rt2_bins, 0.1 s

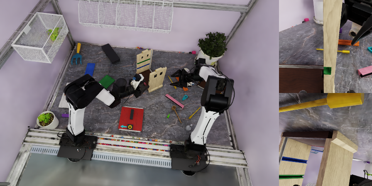R 420 -207 87, 17 78 -61, -98 4 -21, 52. L 357 -35 104, 57 -80 -17, -81 -58 0, 40. Camera -160 -30 888, 50 3 -87, 10 -100 2

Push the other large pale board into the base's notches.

0 128 128 128 128 128 128 105 128 128 128 128 128 128 138
